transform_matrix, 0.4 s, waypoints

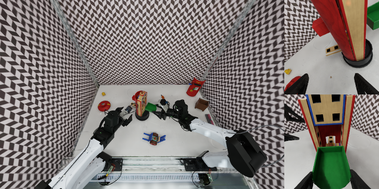R 320 -24 180, 44 85 -29, 89 -46 -1, 60. L 293 181 185, 83 -33 -45, -52 -75 -40, 77. Camera -44 66 797, 63 1 -78, 0 -100 -1
right matrix: 0.142 0.888 0.437 0.320 0.253 -0.460 0.851 -0.024 0.957 -0.010 -0.290 0.180; gripper: 0.060
left matrix: 0.202 -0.518 0.831 0.293 -0.567 -0.754 -0.332 0.181 0.799 -0.404 -0.446 0.185; gripper: 0.077

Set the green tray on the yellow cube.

right matrix: 0.117 0.888 0.445 0.320 0.236 -0.460 0.856 -0.020 0.965 0.005 -0.263 0.191; gripper: 0.019
left matrix: 0.185 -0.502 0.845 0.293 -0.551 -0.765 -0.334 0.180 0.813 -0.404 -0.418 0.194; gripper: 0.078
